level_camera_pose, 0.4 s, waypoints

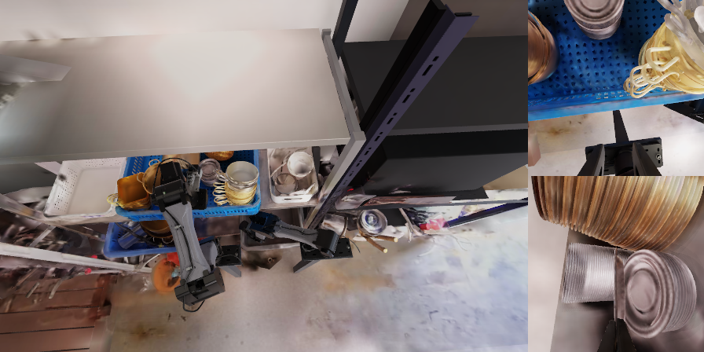R -33 1361 463, 11 32 94, 27 90 -34, 2. L -228 770 298, 8 94 32, 100 -7 -4, 25. Camera 1003, 0 89 46, 100 0 0
R492840366511532594527590466002 L443692325508594532600493496025

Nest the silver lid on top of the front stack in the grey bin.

R493841366514531594528590466001 L443693325508594532600493496026
